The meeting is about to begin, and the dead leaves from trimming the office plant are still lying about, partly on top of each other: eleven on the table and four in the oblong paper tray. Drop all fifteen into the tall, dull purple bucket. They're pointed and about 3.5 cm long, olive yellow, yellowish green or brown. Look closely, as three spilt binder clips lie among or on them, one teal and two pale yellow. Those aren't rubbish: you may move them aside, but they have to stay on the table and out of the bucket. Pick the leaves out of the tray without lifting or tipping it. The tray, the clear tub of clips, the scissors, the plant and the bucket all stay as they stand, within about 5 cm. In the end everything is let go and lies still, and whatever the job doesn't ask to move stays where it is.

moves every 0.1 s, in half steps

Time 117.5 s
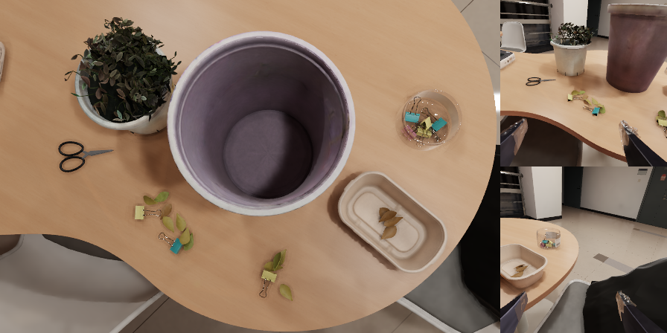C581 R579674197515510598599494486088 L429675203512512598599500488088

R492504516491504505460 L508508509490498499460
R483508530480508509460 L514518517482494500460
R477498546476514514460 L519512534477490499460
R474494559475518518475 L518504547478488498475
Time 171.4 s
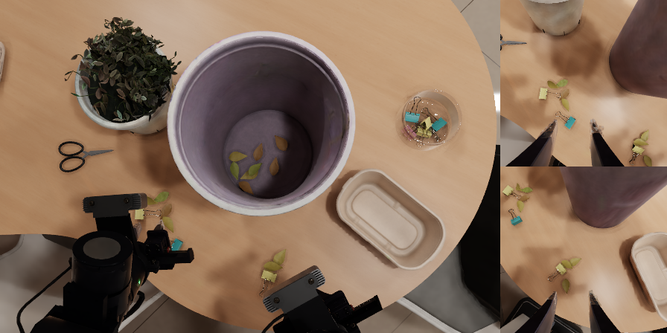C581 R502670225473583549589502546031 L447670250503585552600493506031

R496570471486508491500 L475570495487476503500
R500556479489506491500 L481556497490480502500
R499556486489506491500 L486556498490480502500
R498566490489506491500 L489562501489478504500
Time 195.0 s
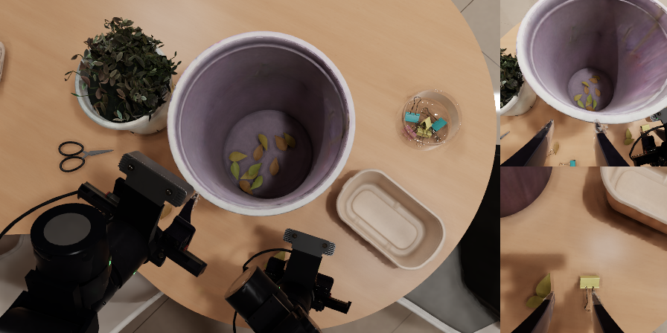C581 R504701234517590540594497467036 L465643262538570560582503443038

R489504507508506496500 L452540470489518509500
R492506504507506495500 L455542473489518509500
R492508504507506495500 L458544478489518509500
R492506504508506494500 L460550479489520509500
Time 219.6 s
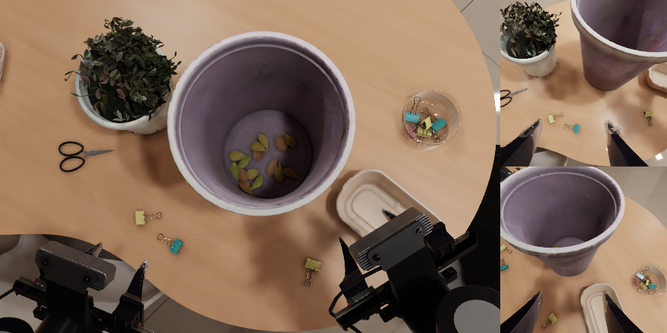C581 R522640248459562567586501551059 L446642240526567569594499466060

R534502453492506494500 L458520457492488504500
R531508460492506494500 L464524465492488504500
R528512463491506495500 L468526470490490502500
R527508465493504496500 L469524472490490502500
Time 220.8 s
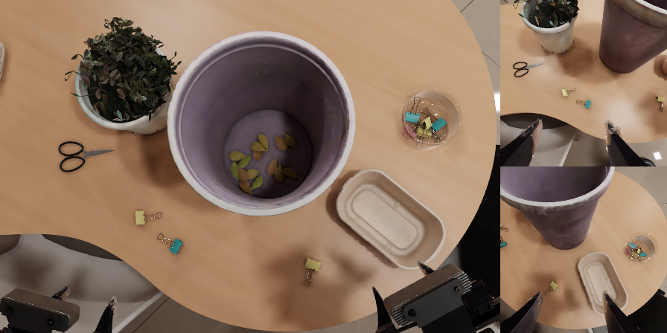C581 R531642234466569565589500546059 L435647228518571568597499475060

R506500492 L490514494496496502500
R505502497 L493512496
R505504497 L496510499
R504502495 L496508499
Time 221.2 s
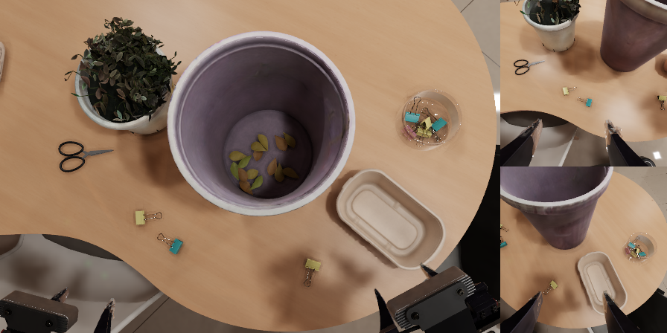C581 R532642234467569565589500546059 L434647227517571568597499476060

R503502497 L496508499
R503502497 L496508499
L497506500
hold
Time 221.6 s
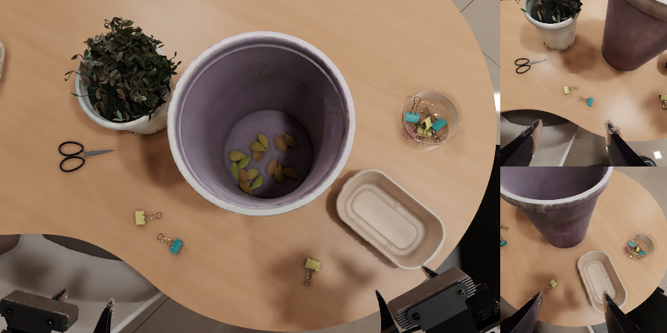C581 R532642233467569564589500546059 L434648227516572568597500477060

hold
hold
hold
hold
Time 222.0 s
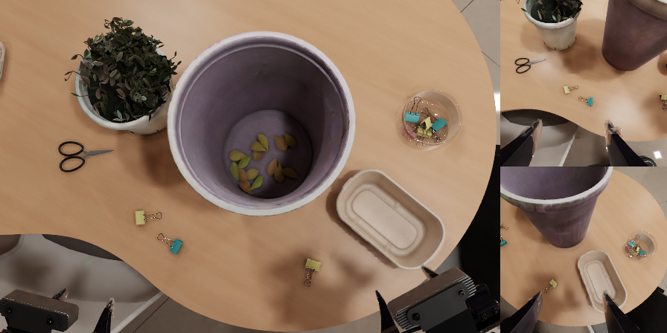C581 R532642233467569564589500546059 L434648227516572568597500477060

hold
hold
hold
hold
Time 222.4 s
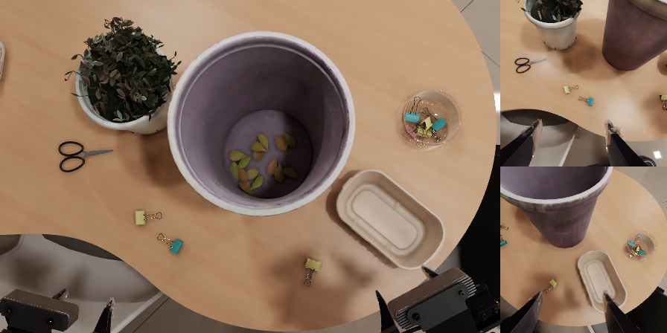C581 R532642233467569564589500546059 L434648227516572567597500477060

hold
hold
hold
hold
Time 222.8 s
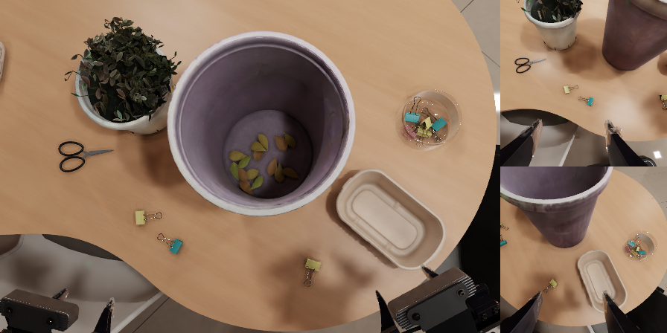C581 R532642233467569564589500546059 L434648227516572567597500477060

done
